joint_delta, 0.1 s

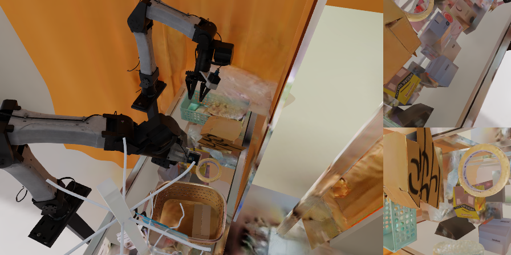R joints 32 91 72 -33 -17 45, 329 -44 183, 34 56 -75, 0 -80 -60, 32. L joints 2 90 74 -73 43 47, 280 205 181, 4 -68 -73, -73 -53 44, 45. Camera 519 -435 820, -24 60 -77, 93 37 0

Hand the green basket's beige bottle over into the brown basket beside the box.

R484546584371562421488 L510522513442420632499
